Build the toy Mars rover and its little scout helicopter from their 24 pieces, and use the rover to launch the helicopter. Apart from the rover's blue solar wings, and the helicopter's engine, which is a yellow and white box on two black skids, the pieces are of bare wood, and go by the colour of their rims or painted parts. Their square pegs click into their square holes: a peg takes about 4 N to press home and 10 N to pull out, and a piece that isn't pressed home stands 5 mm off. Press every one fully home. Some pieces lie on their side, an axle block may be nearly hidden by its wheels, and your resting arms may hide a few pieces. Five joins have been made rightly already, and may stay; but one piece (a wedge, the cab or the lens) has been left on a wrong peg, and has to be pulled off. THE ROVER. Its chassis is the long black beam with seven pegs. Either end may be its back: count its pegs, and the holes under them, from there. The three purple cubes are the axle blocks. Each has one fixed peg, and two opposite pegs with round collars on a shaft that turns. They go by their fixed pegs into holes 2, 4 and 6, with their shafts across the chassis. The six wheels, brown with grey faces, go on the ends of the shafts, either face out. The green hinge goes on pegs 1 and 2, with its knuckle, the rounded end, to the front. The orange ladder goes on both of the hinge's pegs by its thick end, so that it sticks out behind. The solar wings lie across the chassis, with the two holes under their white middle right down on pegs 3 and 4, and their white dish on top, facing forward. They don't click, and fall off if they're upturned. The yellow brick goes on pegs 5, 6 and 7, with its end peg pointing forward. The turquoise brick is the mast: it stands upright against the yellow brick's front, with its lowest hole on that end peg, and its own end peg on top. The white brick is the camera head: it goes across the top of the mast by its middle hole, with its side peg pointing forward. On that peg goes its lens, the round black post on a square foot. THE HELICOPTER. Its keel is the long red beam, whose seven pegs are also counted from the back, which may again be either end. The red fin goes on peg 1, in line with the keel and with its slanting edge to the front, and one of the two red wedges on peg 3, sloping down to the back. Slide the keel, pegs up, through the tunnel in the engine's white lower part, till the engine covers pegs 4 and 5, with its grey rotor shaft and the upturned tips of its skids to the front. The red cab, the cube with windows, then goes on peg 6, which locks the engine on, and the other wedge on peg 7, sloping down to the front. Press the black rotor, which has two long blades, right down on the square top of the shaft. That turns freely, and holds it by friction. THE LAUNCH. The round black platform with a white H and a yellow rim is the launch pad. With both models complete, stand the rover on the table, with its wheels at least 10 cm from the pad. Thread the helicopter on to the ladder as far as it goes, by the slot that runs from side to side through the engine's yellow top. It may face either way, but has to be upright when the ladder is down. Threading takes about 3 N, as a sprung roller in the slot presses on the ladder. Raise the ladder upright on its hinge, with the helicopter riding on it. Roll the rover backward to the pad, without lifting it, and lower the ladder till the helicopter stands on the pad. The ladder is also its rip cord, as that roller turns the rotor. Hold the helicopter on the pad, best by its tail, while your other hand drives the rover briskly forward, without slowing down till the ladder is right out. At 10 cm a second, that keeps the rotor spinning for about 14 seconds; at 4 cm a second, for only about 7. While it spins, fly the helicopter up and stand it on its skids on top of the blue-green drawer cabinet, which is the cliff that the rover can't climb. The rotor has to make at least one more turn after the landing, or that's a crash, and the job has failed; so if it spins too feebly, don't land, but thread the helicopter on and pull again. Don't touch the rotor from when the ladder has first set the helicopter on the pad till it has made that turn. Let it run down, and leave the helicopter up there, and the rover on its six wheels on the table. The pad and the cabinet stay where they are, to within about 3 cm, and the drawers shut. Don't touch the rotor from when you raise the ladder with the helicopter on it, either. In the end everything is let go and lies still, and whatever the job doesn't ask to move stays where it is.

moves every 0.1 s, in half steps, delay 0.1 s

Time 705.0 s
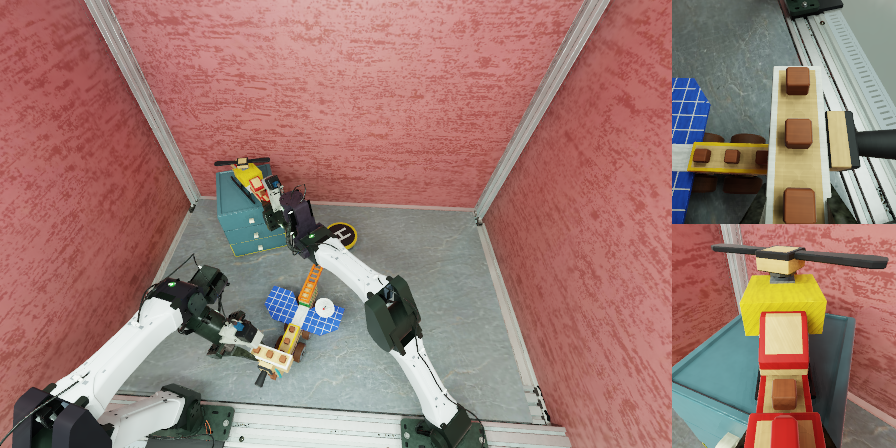C551 R450659404438520576578502563031 L458683303572564475468499405031

R505518509503512501490
R505518509503512501490
R505518509503512501490
R505518509502512499490
R505518509502512499490
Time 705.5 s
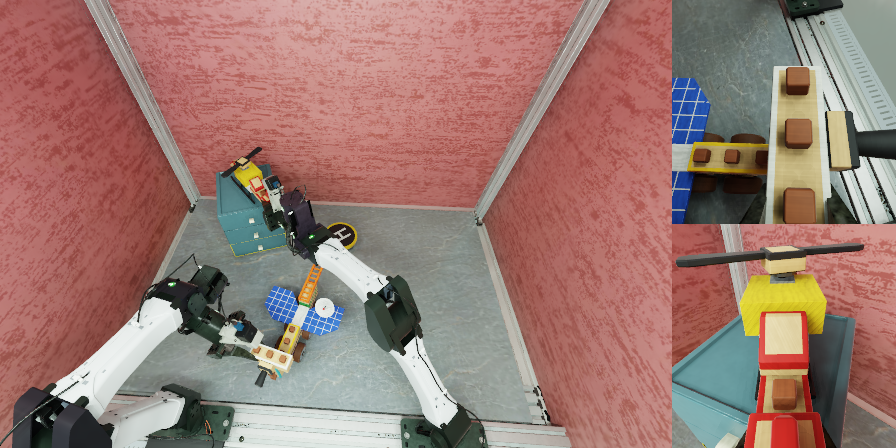C551 R450659404438519576578502563031 L458683303572564475468499405031

R505518509500512500490
R507516508500510500490
R508516510499506498490
R507514508
R504514505
